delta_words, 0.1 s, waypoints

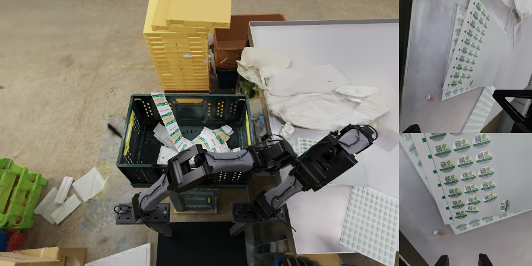R 498 888 337, 0 100 0, 94 0 -35, 28. L 350 865 345, 72 65 24, 61 -76 23, 80. Camera 1008, -1 88 48, 100 1 0

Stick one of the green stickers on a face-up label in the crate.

R right 54 down 17 near 15 tipaway 1 ccw 2 tipright 2 open 1 L right 68 down 17 away 12 tipaway 3 cw 2 tipright 5 close 1
